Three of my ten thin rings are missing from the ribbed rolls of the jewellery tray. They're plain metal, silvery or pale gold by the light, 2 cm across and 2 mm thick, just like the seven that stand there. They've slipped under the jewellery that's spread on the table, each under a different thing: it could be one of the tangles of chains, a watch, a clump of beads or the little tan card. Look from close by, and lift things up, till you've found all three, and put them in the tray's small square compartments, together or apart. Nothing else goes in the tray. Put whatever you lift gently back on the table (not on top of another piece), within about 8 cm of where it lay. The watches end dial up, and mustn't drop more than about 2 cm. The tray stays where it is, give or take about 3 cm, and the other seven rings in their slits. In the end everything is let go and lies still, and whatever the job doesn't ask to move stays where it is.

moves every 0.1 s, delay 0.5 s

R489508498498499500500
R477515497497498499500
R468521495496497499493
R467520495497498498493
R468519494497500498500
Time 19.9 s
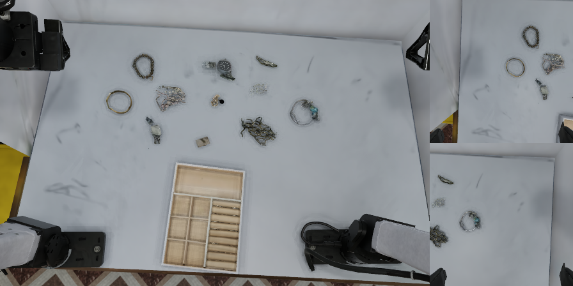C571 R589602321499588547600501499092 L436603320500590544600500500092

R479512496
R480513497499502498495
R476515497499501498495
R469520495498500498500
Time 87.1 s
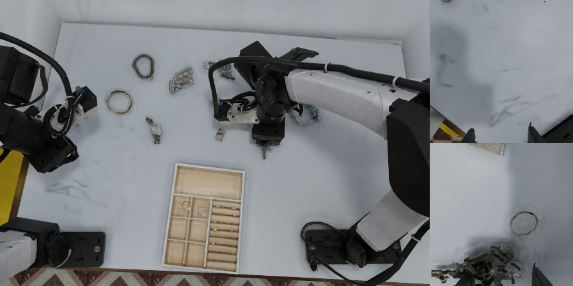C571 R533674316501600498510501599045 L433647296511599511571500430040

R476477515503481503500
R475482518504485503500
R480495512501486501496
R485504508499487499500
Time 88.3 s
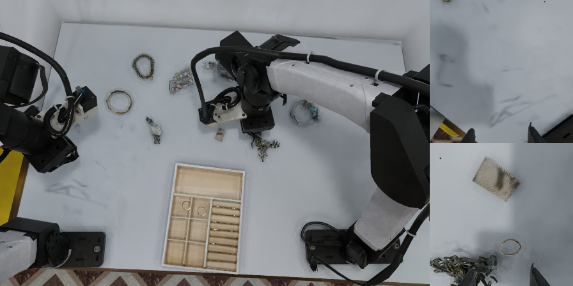C571 R525671319501600499483501599042 L433647296511599511571500430040

R500506500499494499500
R502505499499496499500
R502505499499497499500
R502505499499498499500
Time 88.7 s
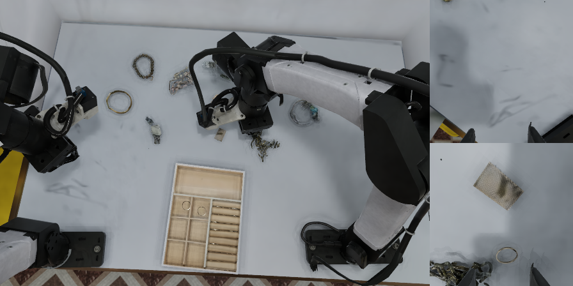C571 R524672320501600499475501597042 L433647296511599511571500430040

R502505499
R502505499
R502504499
hold
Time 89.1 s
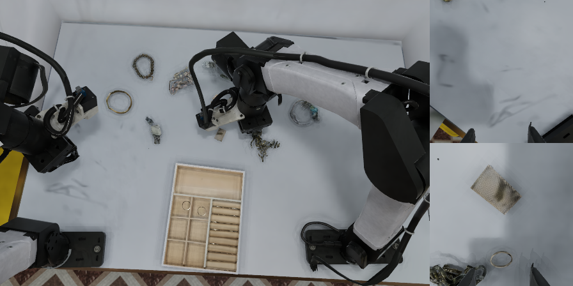C571 R523673321500600500471500596042 L433647296511599511571500430040

hold
hold
hold
hold
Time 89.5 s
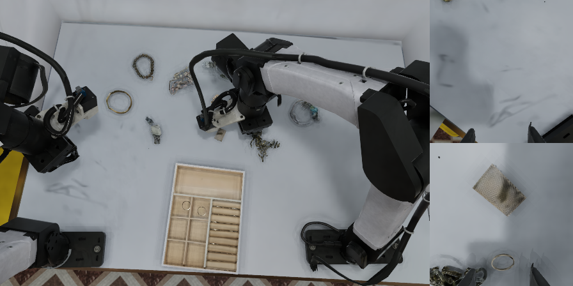C571 R523674321501600499469501595042 L433647296511599511571500430040

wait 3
R501500500500506499500
R501500500500513499500
R501499500500518500500
R501499500500521500500
R502499500500523500500
R502499499500523500500
R501498499500524500500
R501498500500524500500
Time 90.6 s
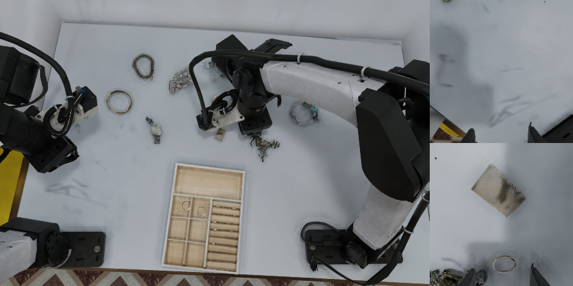C571 R523674320501600499474501597042 L433647296511599511571500430040

R500497501501518500500
R500497500500511500500
R500499500500506500500
R500502501501504500500
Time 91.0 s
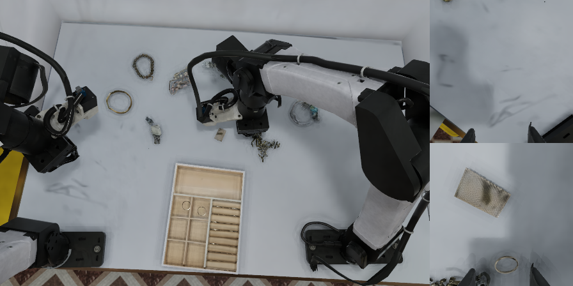C571 R524675320502600498493502600042 L433647296511599511571500430040

R500504501500503500500
R501505500
R501506500
R501506500
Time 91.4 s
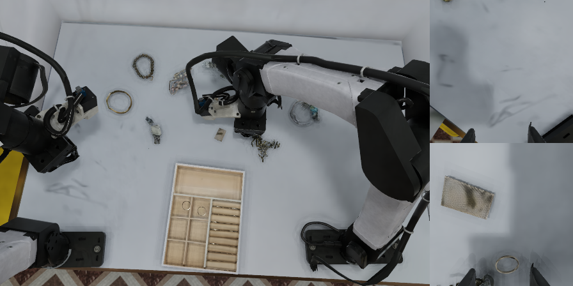C571 R524675320502600498508502600042 L433647296511599511571500430040

R500504500
R501504500
R501504500
R500504500
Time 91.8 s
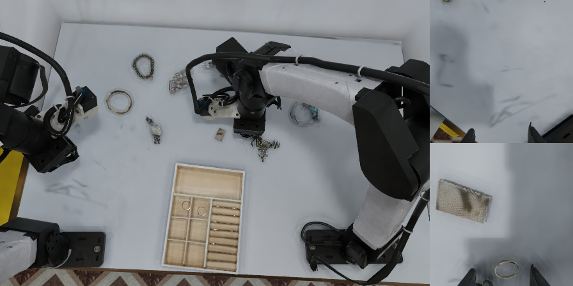C571 R524676320502600498509501600042 L433647296511599511571500430040

R500504500
R501504500
R501504500
R501504500
R501504500
R501504500
R501504500
R501504500
R501504500
R501504500500502500467
R501504500500502500467
R502504497499502499486
R502504496498501499491
R503504496498501499491
R502503496499501499491
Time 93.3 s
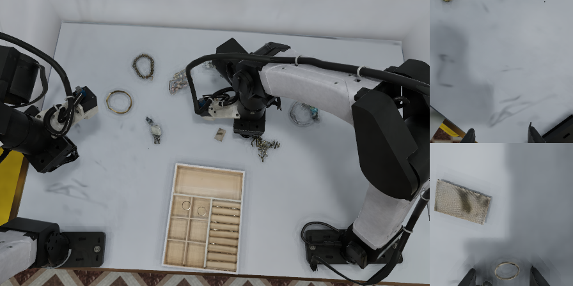C571 R523676320501600499510501600033 L433647296511599511571500430040

R502496497
R503488497
R500475495
R497463494
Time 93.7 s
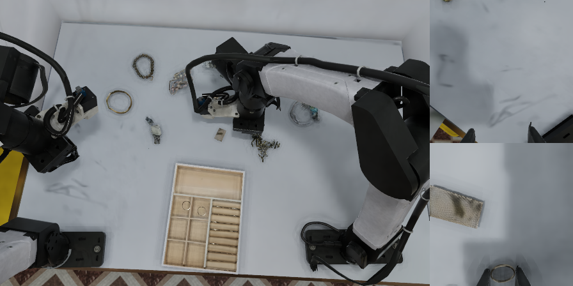C571 R523676321501600500511500599019 L433647296511599511571500430040

R485452490504499504490
R472443486508499507490
R465449478509499509490
R465461475509500509490
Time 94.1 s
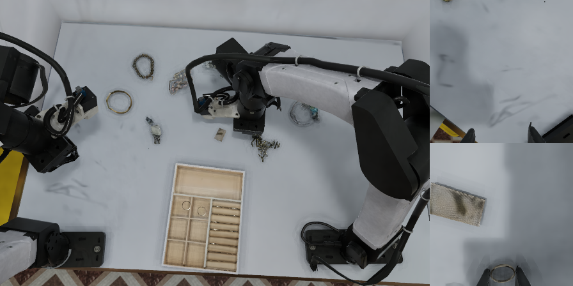C571 R524676319503600498512502599019 L433647296511599511571500430040

R470472472507501507490
R475479467505502505490
R477481465504502505490
R477481465504502505490
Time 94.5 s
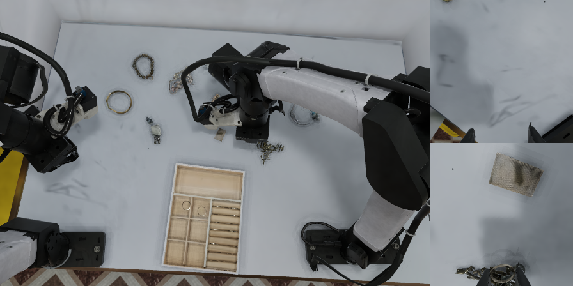C571 R524670310508599492511507599019 L433647296511599511571500430040

R476481465505502506490
R475481464505503506490
R476481465504503506490
R476481465504503506490
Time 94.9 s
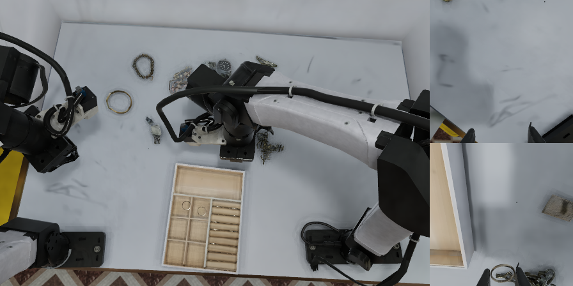C571 R516666300506600495509504599019 L433647296511599511571500430040

R476481465504503506490
R475481464503503507490
R475483467503503507490
R475484471503503507490
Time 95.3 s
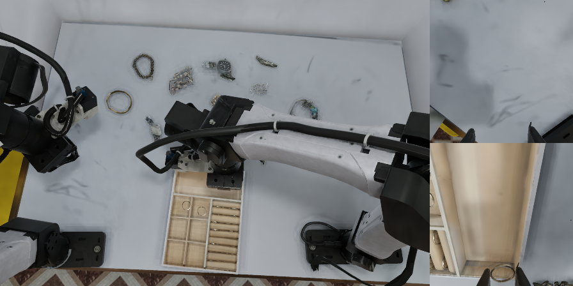C571 R510666286507600496509503600019 L433647296511599511571500430040

R475485475503503507490
R476486480502502507490
R478486487502502507490
R479489491502501507490
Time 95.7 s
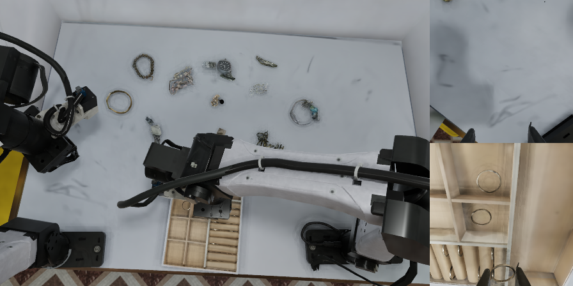C571 R505666274508600497509502600019 L433647296511599511571500430040

R479490493502501507490
R478492493502500507490
R479492494502500507490
R479491494502499508490
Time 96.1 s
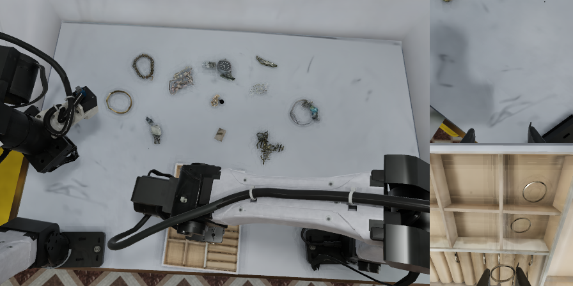C571 R502666265508600498510501599019 L433647296511599511571500430040

R480491494502499508490
R482492494501499507490
R485491496501499506490
R486490497501499505490
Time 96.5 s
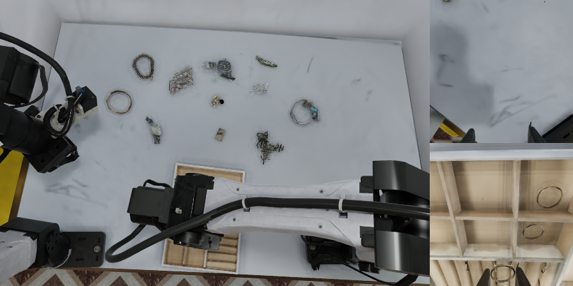C571 R501668262509600498512501599019 L433647296511599511571500430040

R486489498501499506490
R486489498501499506490
R486488498502499506490
R486488498502498506490
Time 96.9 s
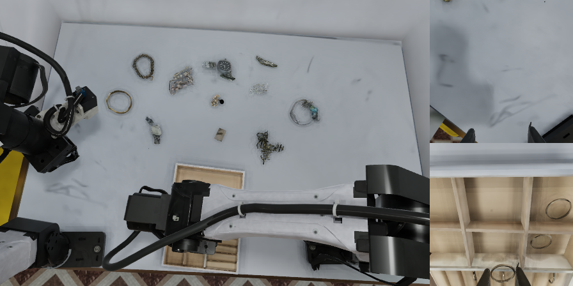C571 R499669261507600498512501599019 L433647296511599511571500430040

R487489500502499506490
R489490502501499505490
R493492502501500503490
R496493502
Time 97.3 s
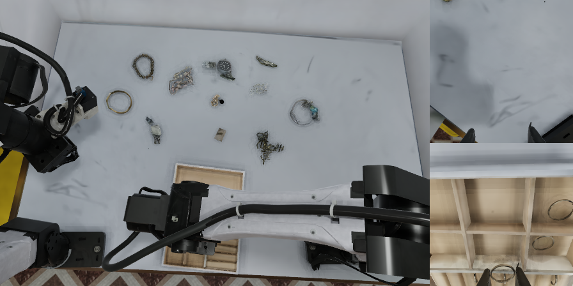C571 R499669260507600498512501599019 L433647296511599511571500430040

R498495501
R500496501
R500497501
R501497501
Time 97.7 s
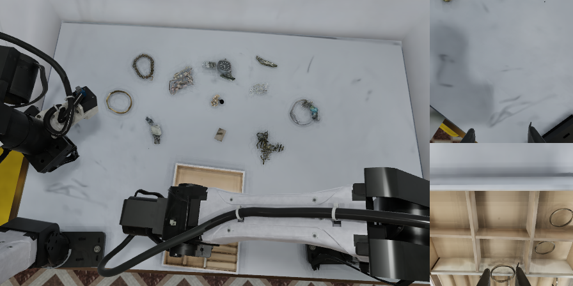C571 R496668260504600499511501599019 L433647296511599511571500430040

R500497501
R500498501
hold
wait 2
R503501500
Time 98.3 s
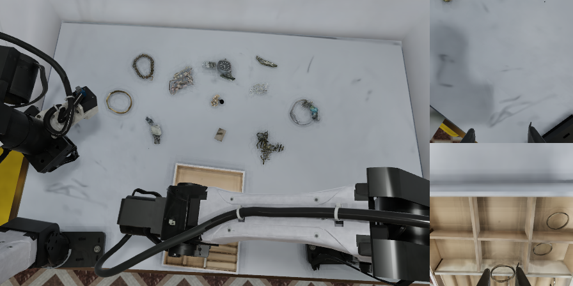C571 R495667260502600499511501599019 L433647296511599511571500430040

R505501500
R506505500
R508511500500499499490
R509518500
R510522500500499497490
R509522500500499496490
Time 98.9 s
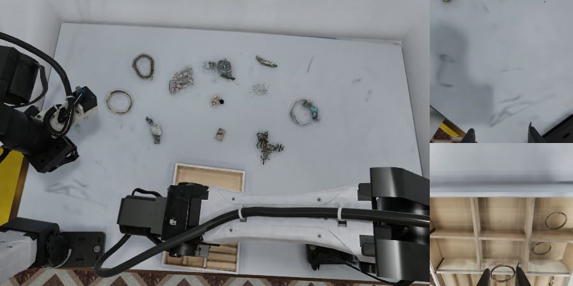C571 R495666260501600499511501599019 L433647296511599511571500430040

R509524500500499496490
R510522500500499495490
R512520500500499494490
R512518500500499494490
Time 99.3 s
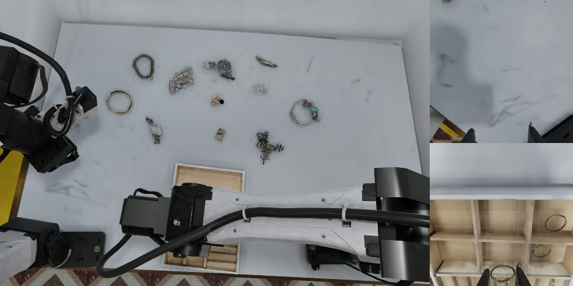C571 R495667260499600499511501599019 L433647296511599511571500430040

R512518500500499494490
R512518500500499494490
R511518500500499494490
R509515500500499495514
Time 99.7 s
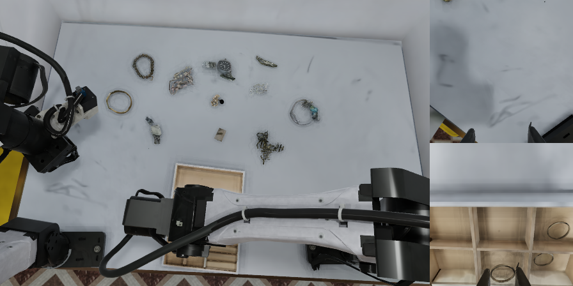C571 R494669260497600499511501599019 L433647296511599511571500430040

R506510500500500497506
R502504500
hold
hold
hold
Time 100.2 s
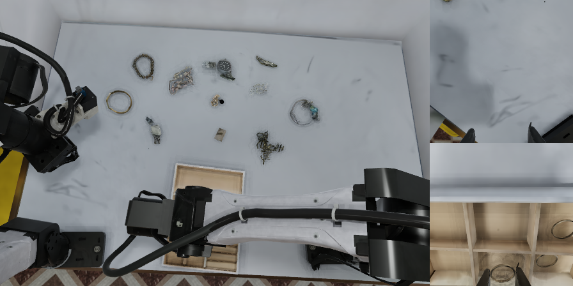C571 R496672260500600499511501599020 L433647296511599511571500430040

hold
R498497500
R495493500
R494486500
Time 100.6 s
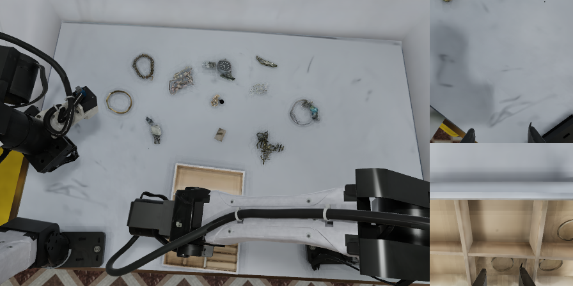C571 R497673260502600499511500599024 L433647296511599511571500430040

R492478501
R489470501
R489465501500500503500
R499457506500501504500
R509450512500502505500
R519455518500502507507
R521462523501502509507
R530474523501501506500
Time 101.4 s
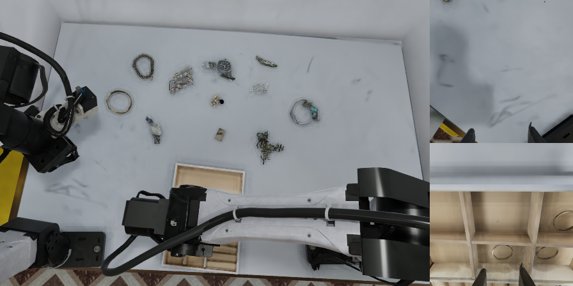C571 R497669260505600499511500599024 L433647296511599511571500430040

R529485516
R530488516500499501506
R533487518500499502506
R538484521500500502500
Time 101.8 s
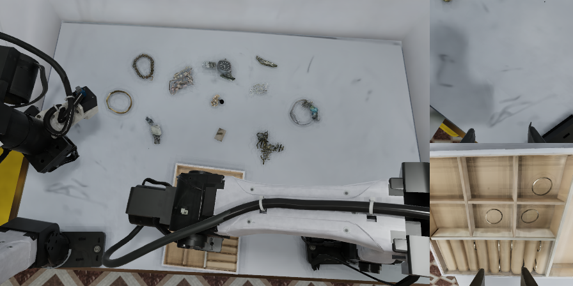C571 R502659263504600499513501599029 L433647296511599511571500430040

R529485516
R528486515500499502506
R531488515500499501506
R532488516
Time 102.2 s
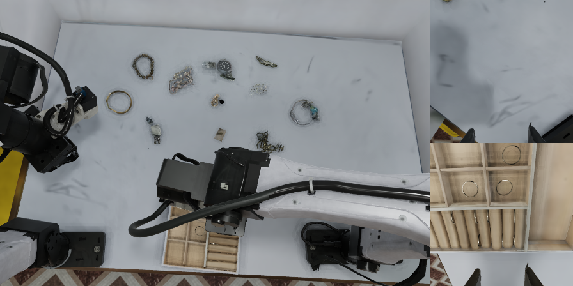C571 R511656269503600499515500599035 L433647296511599511571500430040

R527488514500498502500
R520491509500497502500
R517492506
R516493505
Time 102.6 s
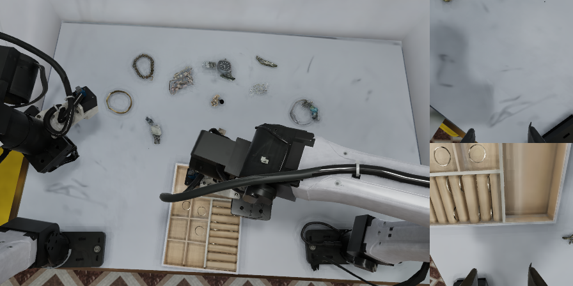C571 R522653275502600499517501599040 L433647296511599511571500430040

R515492505
R513493503500499501500
R512493502
R512494502
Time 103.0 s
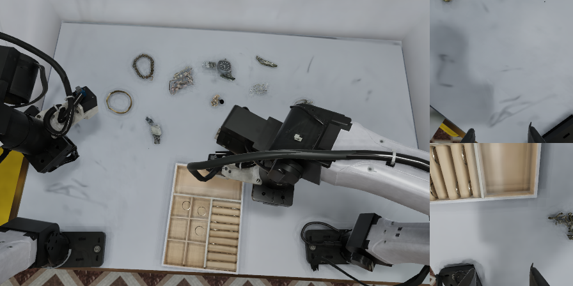C571 R529651280502600499517501598042 L433647296511599511571500430040

R512493503
R512493502
R509494501
R506495499
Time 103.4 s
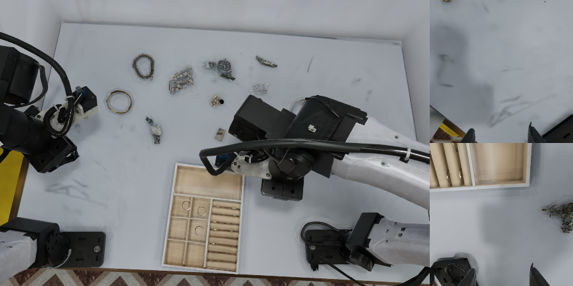C571 R533650282502600499516501599042 L433647296511599511571500430040

R505495498
R505495498
R505495498
R505495498
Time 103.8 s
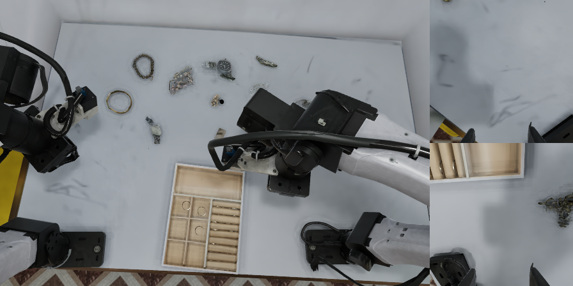C571 R536649283502600499516501599042 L433647296511599511571500430040

R503496499
R501498499
hold
hold
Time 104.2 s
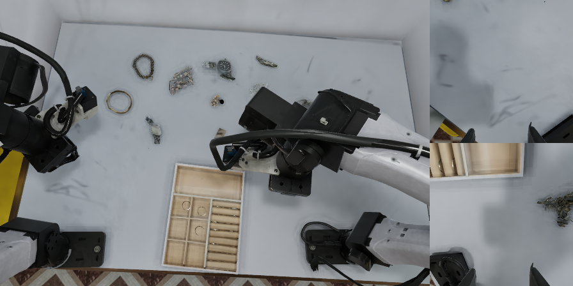C571 R536649283502600499516501599042 L433647296511599511571500430040

hold
hold
hold
hold
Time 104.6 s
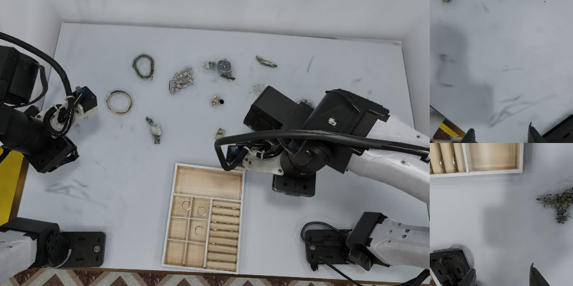C571 R537648283501600499516500599042 L433647296511599511571500430040

hold
hold
hold
hold
